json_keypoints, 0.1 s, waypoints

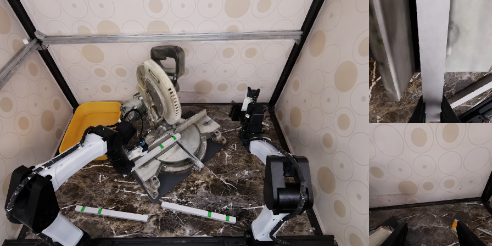R 521 -316 232, 98 -1 -20, -3 -99 -12, 64. L 266 172 120, 3 -3 -100, -77 -64 0, 20. Camera -129 -65 882, 64 0 -77, -1 -100 -1
{"right": {"points": [403.1, -314.9, 256.2, 522.1, -274.2, 237.2, 519.2, -357.7, 227.0]}, "left": {"points": [262.1, 175.0, 240.0, 250.2, 158.8, 120.0, 280.9, 184.5, 120.2]}}

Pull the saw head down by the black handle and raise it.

{"right": {"points": [389.9, -294.8, 295.8, 504.0, -239.8, 284.2, 512.2, -323.3, 275.7]}, "left": {"points": [262.4, 175.6, 239.9, 258.7, 164.9, 120.1, 274.1, 177.7, 120.1]}}
